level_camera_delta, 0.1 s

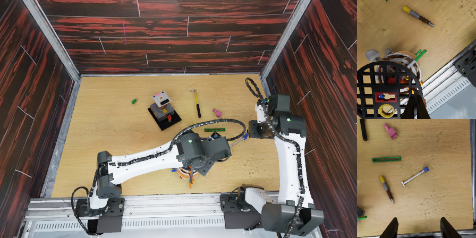R 319 706 356, 1 93 38, 100 0 -3, 51. L 90 722 233, 18 96 22, 76 0 -65, 6. Camera 936, 1 86 50, 100 -1 0

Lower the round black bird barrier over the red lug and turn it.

R500500500500500500501 L501502501500500500494
